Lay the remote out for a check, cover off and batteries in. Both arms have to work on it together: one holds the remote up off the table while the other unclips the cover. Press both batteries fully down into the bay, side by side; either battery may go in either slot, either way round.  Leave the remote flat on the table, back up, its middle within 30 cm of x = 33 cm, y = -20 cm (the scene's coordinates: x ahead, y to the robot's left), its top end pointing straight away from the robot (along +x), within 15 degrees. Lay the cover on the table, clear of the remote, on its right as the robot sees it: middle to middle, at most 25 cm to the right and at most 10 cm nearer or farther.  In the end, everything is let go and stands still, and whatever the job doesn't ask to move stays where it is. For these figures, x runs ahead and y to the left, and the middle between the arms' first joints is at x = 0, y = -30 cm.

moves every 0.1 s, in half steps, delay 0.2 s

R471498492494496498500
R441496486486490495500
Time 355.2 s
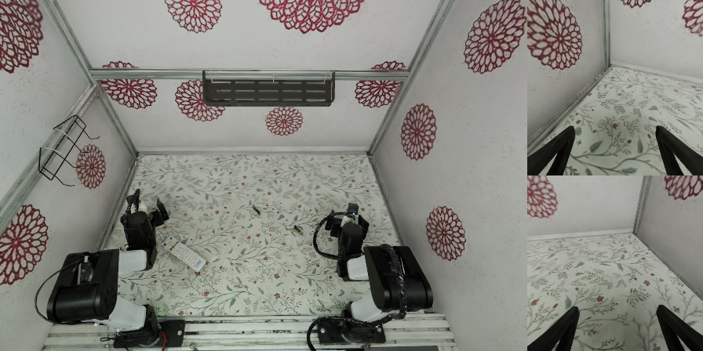C551 R583706372526529592597495474094 L398698377463528589592497539094

R418492479482488493500
R445492482484496493500
R453500483480500493500
R449502483476500494500
R433496480475496492500
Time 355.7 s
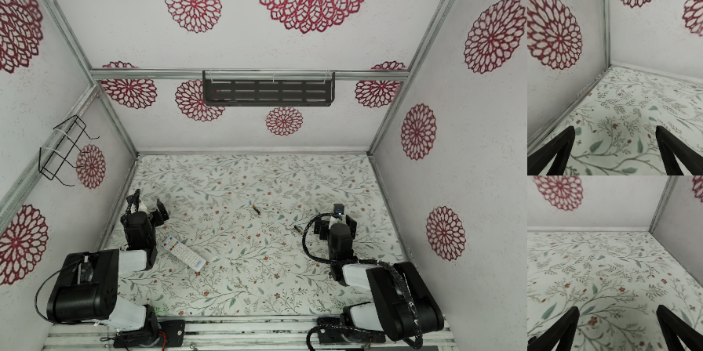C551 R569705368517536592598489486094 L398698377463528589592497539094

R451492485484498493500
R455496481482500493500 L504494498502504494500
R451500479479500491500 L508490497503508490500
R430490479479496491500 L512484495507512486500
R449484485486498495500 L510480495507512486500
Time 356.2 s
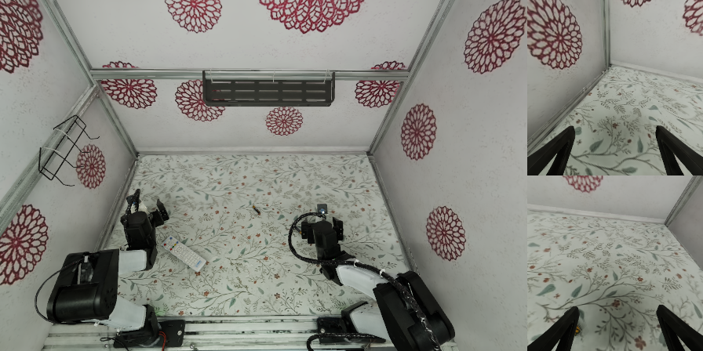C551 R554706365510548587599484497094 L398699377464529589592496538094

R455488483486500493495 L510480495507512484500
R453494479483498491495 L514480497507514484500
R432492478481494491500 L516480497507516482500
R449494485486498493500 L514482497507514484500
R453498483483498491500 L516482495507514484494
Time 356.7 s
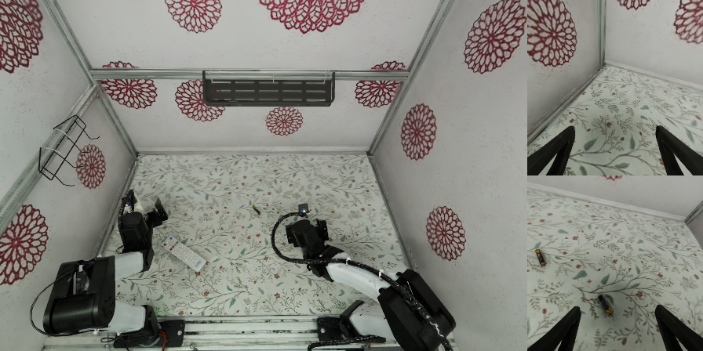C551 R538704361503556583598481510089 L399696376472529592594486533094

R451500479481496491500 L516482495507516482494
R432496478481492491500 L518478493507518480500
R449494483486494493500 L514480495507514484500
R449498481485494491500 L518480495505516484500
R442502478483492491500 L520482495505516482500
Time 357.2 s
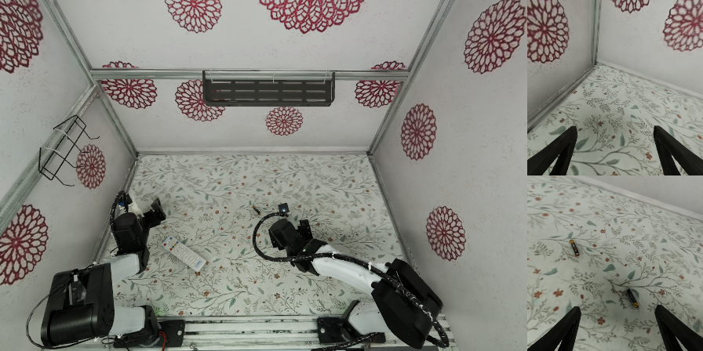C551 R524704358497564577596480520089 L400693375481528594593476526088

R424500475481486491500 L518476495505518480500
R443498480484490495500 L516476497507514484500
R445500480484490495500 L516474497507516484500
R438502478482488493500 L518472499507516484500
R420502473480484493500 L516466497507518482500
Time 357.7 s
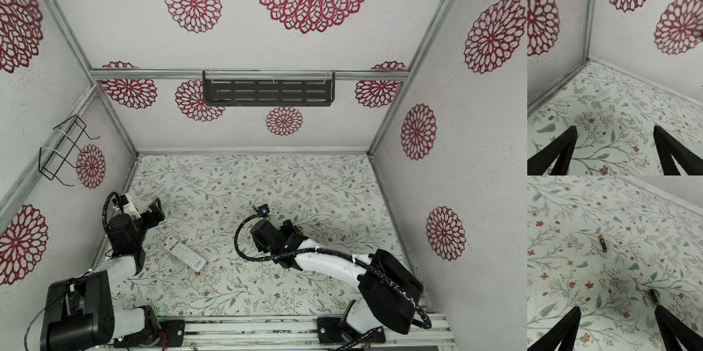C551 R512704354493571570593479530089 L402693374491529595592466519088

R438502476484488495500 L516466501507516486500
R442504476484488495495 L516464501507516486495
R440506474484486493495 L518462503509516483495
R422504473482482493500 L516454503511518481500
R438502476484484495500 L512452505511514485500
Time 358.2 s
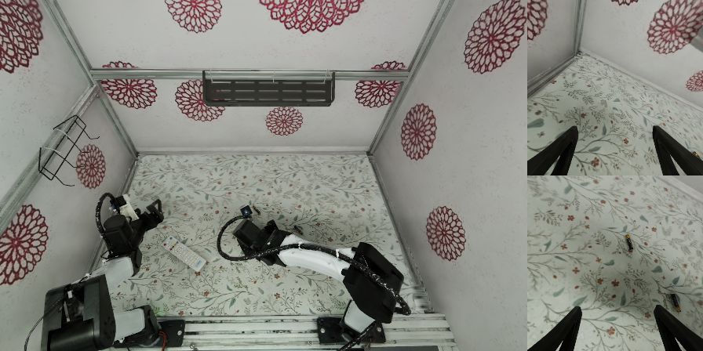C551 R497704351487577562588480543085 L404692373500531595589456514084

R442504476484484495500 L512450505511516485500
R440506474484482493500 L514448505511518485500
R422506471484478493500 L514448505509518483500
R438506474486482493500 L514452505509516487500
R440506472486480493500 L516452503509516485500
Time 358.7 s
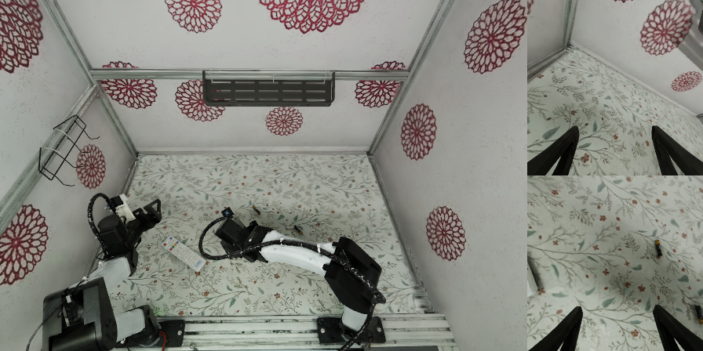C551 R481705347480582553583485554085 L406690372510529595584446508084

R438506472483478491500 L516452501509518485500
R422508471484476493500 L514450501509518483500
R440508472486478493500 L512450503509516487500
R444512470485478491500 L512454503509512491500
R442510470485476491500 L508460503508510495500
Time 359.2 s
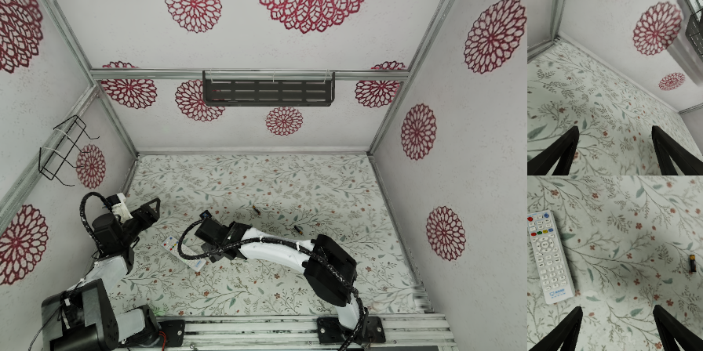C551 R466706344473586544576490565085 L408687372519527594578438502084

R428508471486474495500 L506462506508506499500
R444510470487478493500 L502462506510506501500
R456512469487480493500 L500462506510504501500
R464512474489482493500 L500466506510504501500
R464510478489484493500 L500478504506502502500
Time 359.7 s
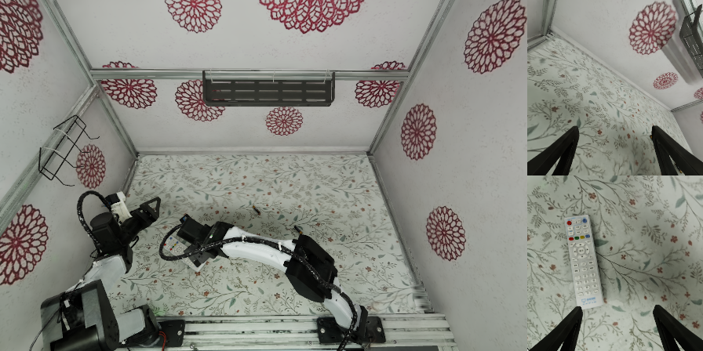C551 R453707340468588534567495574085 L409685372523526594577436499084

R471510480491486493500 L500492502
R477508479491486493500
R485508479493488492500
R487508481493490492500
R489508483496490494500
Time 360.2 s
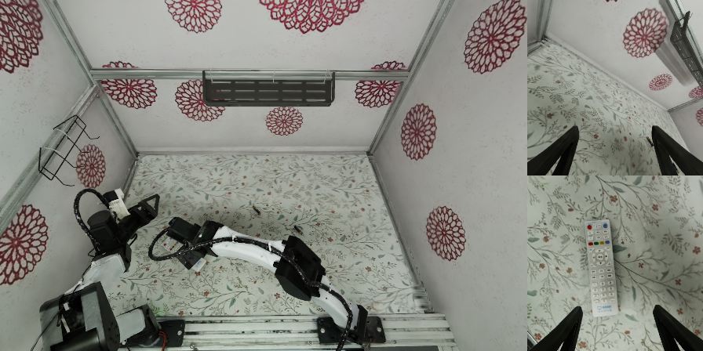C551 R446708338466590528562499579085 L409683372524524594577436497084

R489508485496490494500
R489508485496492494500
R489506489496492494500
R495506488496494494500
R503506488497494492500
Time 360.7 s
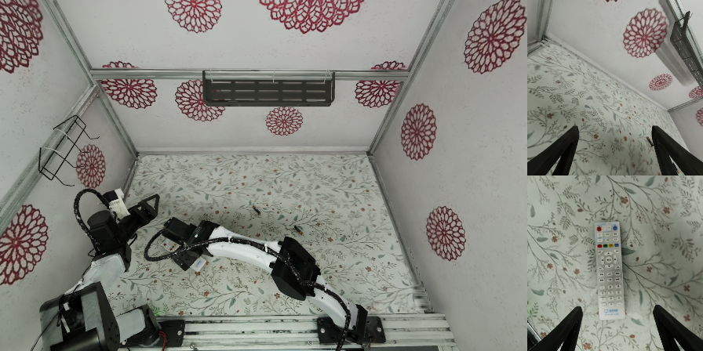C551 R442708337465590526559500581085 L409683372524524594577436497084

R505504490497496492500
R503504492498496494500
R503504492500496494500
R503506492
R504506494
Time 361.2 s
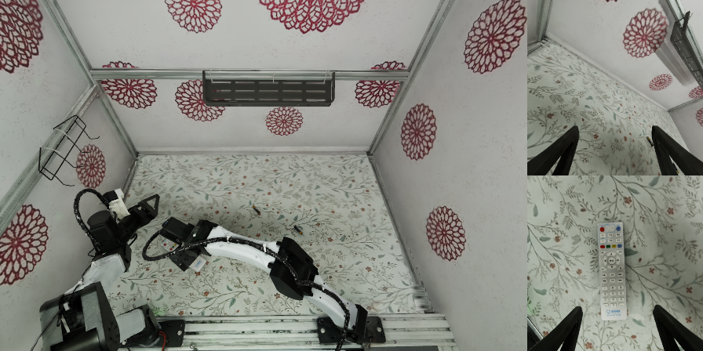C551 R442708336465591524558500582085 L409682372524524594577436497084

hold
hold
R500498504
R500496504
R500498504
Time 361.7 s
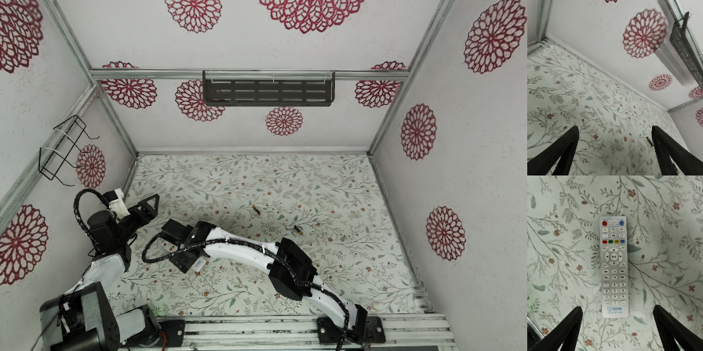C551 R443709335467592523556499583085 L409682372524523594577436496084

R500498504
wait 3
R485518511500500502493
R471536518502500504493
R463552520502498504494
R467554518
R471538516
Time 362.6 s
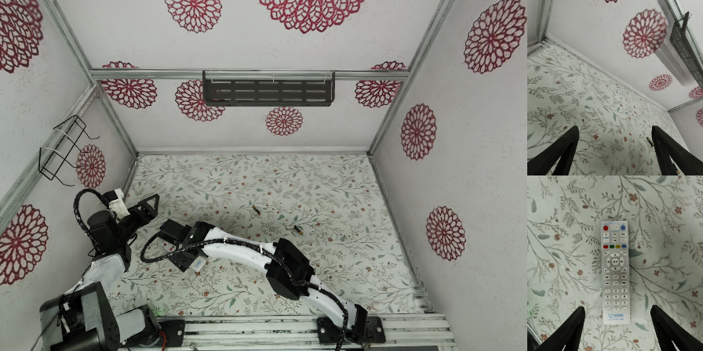C551 R439713336466591523556499583078 L409682372523523594577436497084

R477522514502498506500
R481514511503500508500
R487516509502500506500
R490522507
R496530506
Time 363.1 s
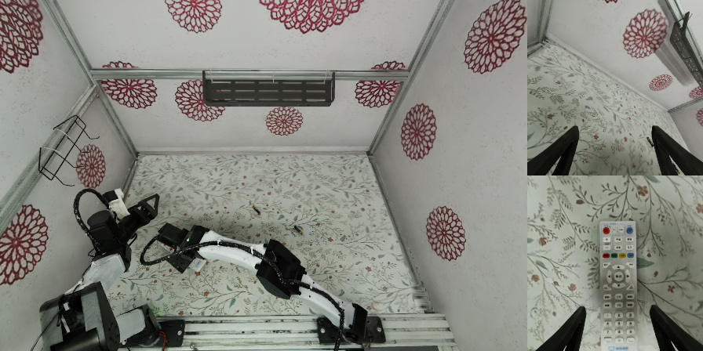C551 R436719338465591524555499583077 L409682372523523594577437497084

R500528504
R502528504
R504530502
R504534502
R506532502
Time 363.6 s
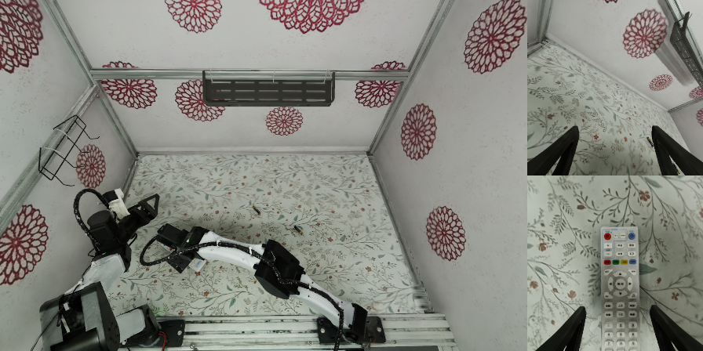C551 R434721339464590524555500583077 L409682372523523594577437497084

R506526502
R506522502
R508520499
R508520499
R508520499
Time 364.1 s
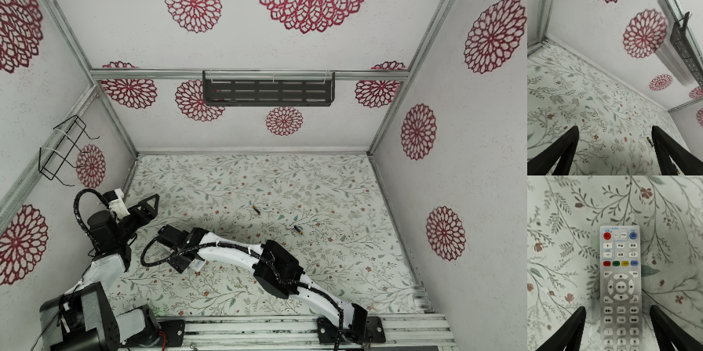C551 R434723339464590524555500583077 L409682372523523594577437497084

R506512502
R502506502
R502504502
hold
hold
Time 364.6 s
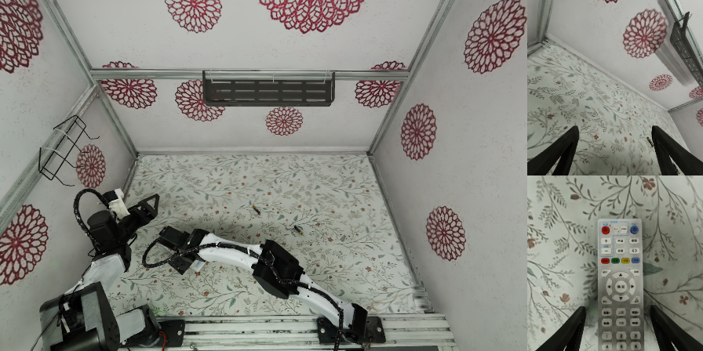C551 R435725338465590524555500583077 L409682372523523594577437497084

hold
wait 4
R500500500500500500460
R500500500500500500460
R500500500500500500478
R500500500500500500487
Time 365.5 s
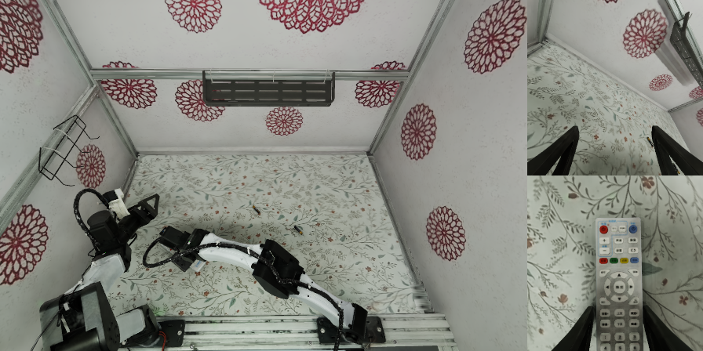C551 R435725339465590524556499583049 L409682372523523594577437497084

R500500500500500500487
R500500500500500500487
R504470498
R508440497
R510434497
R522416495497508514490
R528400494496518532490
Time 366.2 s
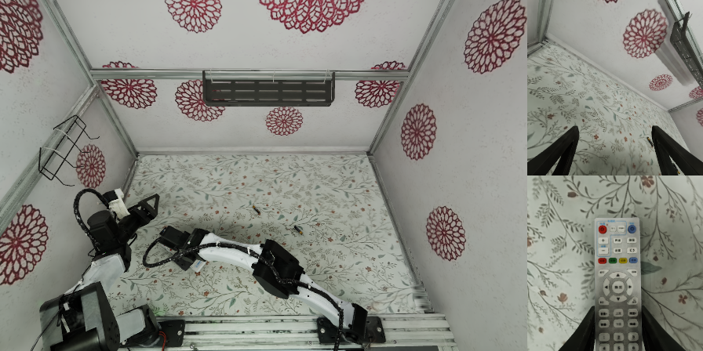C551 R436725338467591523556499583049 L409682372523523594577437497084

R540388491493526547490 L525500490497512490500
R528376494492530561490 L551502483495526482500
R508372499493532571490 L576504473492536474500
R502376498491530575490 L592506466488544469500
R504382498489530575490 L600508461486548465500
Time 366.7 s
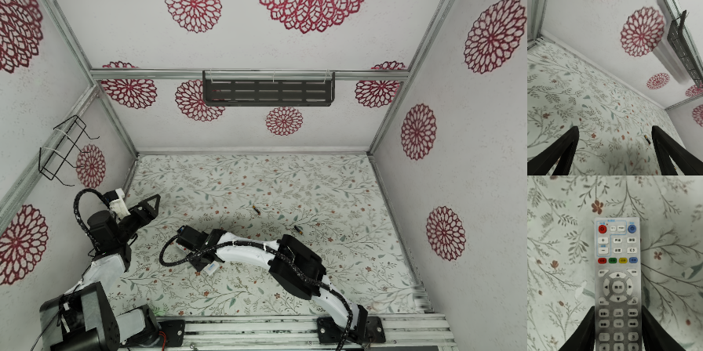C551 R451719336460589523566510574049 L412682372530523593574434492084

R508386495487528575490 L603510457484550463500
R508384495485526575490 L605512453482550463500
R508382495485524577490 L603516451478550463500
R510382495483522577490 L603518451474550466500
R512382493483520575490 L599520451472552466500
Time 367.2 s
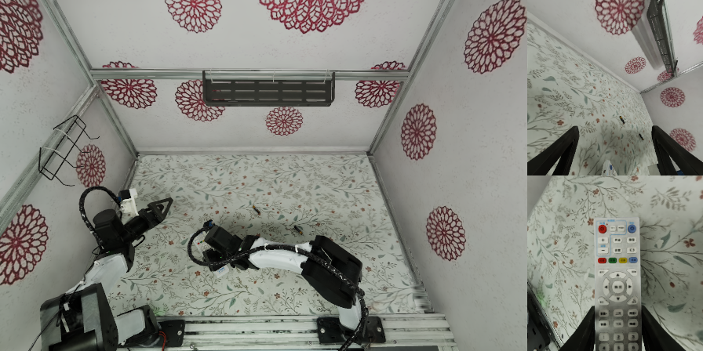C551 R462712333440576525572538558049 L427681367556519580558421478084

R514382493481518575490 L599520451470552468495
R515382491481516575490 L595518452470550468495
R521386491479514576490 L595510452472550470500
R523388488479510576490 L591504452474550472500
R525388488479508576490 L589500454474550474500
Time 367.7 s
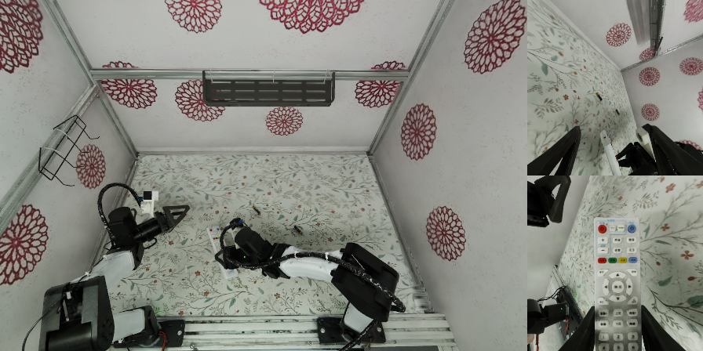C551 R473705332424559526565566538049 L444684361579517558537410476080

R525386486479506576490 L587496454474550476500
R529386486479502574490 L585492456474550478500
R531386484479500574490 L583488458477550479500
R535390482479498574490 L581488459475550480500
R537392478479494574490 L581490457475550482500
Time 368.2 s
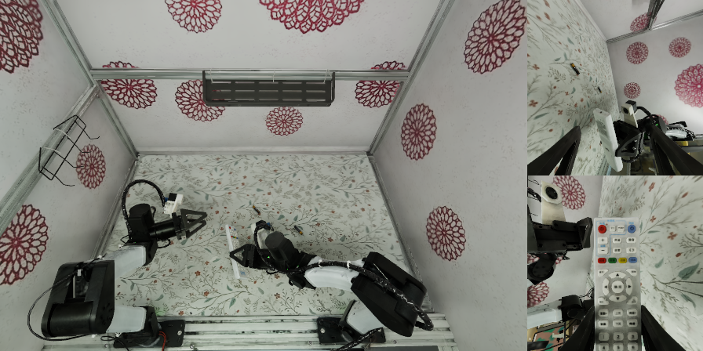C551 R485700330412539526544588516049 L461686355594512531518403482080

R537396478483492569490 L575492457475548484500
R531396480486490565490 L566490462477544487500
R525398478494488559490 L554490466479538489500
R511410481501488546490 L534488474486526493500
R501426484506488532490 L528492476486524493500
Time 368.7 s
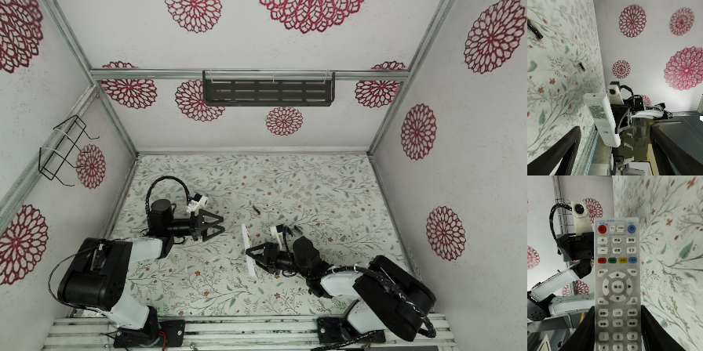C551 R495694328404516525516599496049 L475686350600506505506401491080

R493438486510490523490 L525494478486522495500
R493448490511492517490 L527498478486522497500
R493454492511494515490 L527498478486520497500
R496458494511494513490 L525496478488518497500
R496462494511496511490 L523500480488518499500
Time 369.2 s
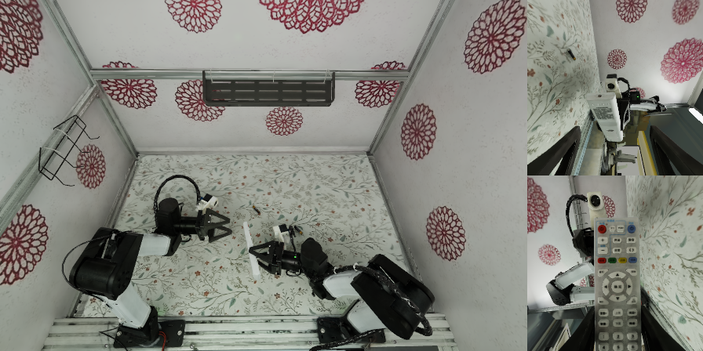C551 R495689327403508522507600494049 L479685348600502495502400495080

R496470496509498509490 L521498481488518499500
R498478500507498508490 L519498483490516499500
R498484502504500504490 L513502485490512501500
R498492502 L509504487490510501500
R498496502 L505500490492508501500
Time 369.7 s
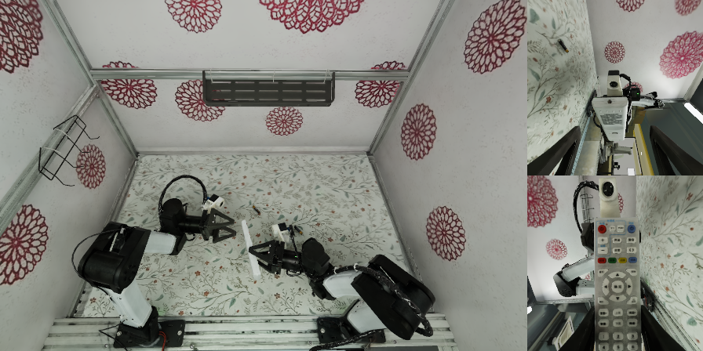C551 R495685326402502519502600498049 L482685346599501489500400498080

R498500504 L505502490492508501500
R498504504 L505504490490506503500
R498504504 L505504490490506503500
R498506504 L505504492490506503500
R500504504 L504502494494504500500
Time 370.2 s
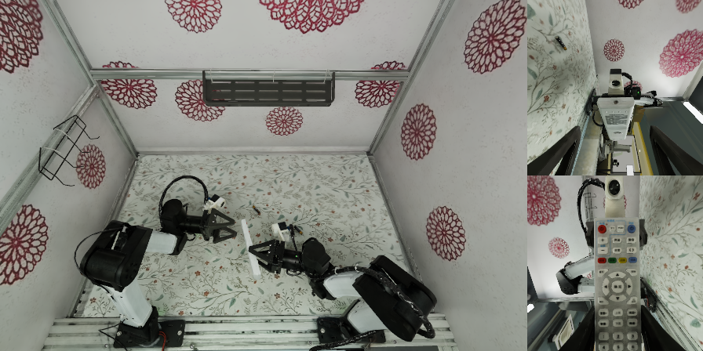C551 R495684326402501519501600499049 L483685346599500487500400500080

R500504502
hold
hold
hold
hold
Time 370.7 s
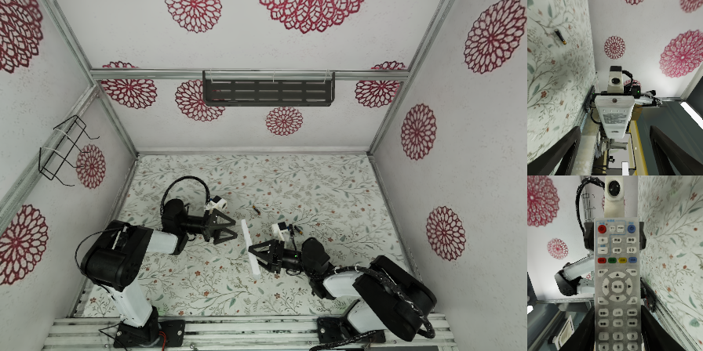C551 R495685326402502520502600498049 L483685345599500485501400503080

hold
hold
hold
L516502495500500500488
L527502490500500498488
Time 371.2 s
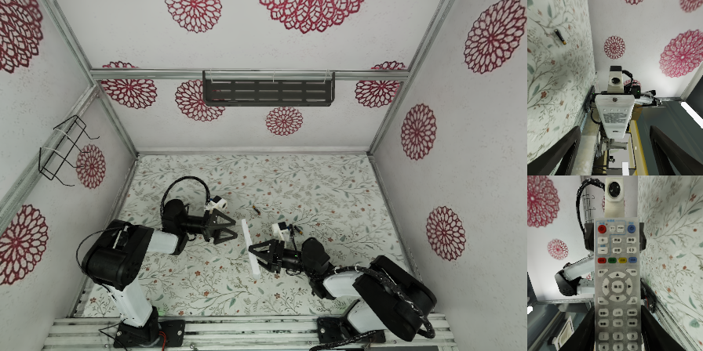C551 R495685326402502520502600498049 L483685345599500485500400502080

L536502492500498498494
L530500498
L520498503500492498500
L516498505500492498500
L516500507500492498500
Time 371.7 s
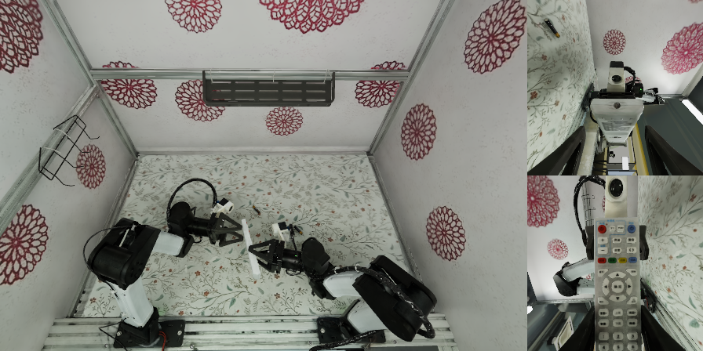C551 R495685326402502520502600498049 L489685342598499481500400502069

L516500507500492500500
L518500507500492500500
L516498507500494500500
L511498509500494500466
L505498512500494500466
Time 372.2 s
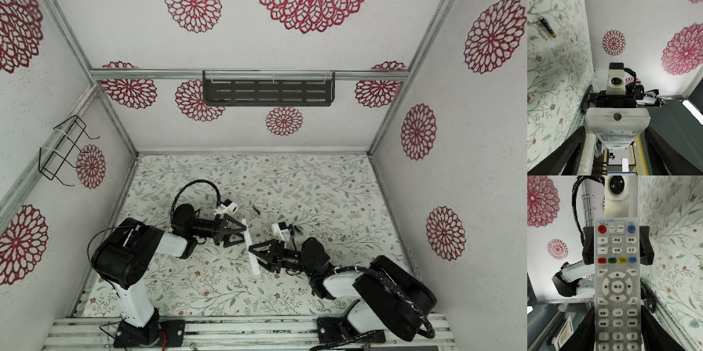C551 R495685326402502520502600499049 L492685341598499482499400502069

L503498512500492500483
L501498512500494500487
L501498512500494500487
L501500512500494500487
L501500512500494500490
L501498512500494500490
L501498512500494500490
L503498510500494500490
